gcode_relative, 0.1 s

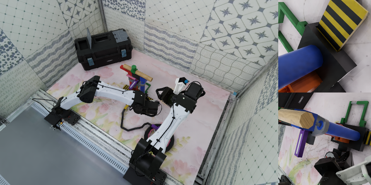R 303 -192 271, 34 78 -53, 25 -62 -75, 49. L 314 -59 65, 61 33 -72, -61 -38 -69, 0. Camera -131 -339 964, 46 30 -84, 54 -84 0

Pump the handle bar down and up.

T1 G91 G1 X4.1 Y4.8 Z0.4 A-0.5 B-2.9 C2.9 S50.3
T2 G91 G1 X0.1 Y-0.2 Z0.4
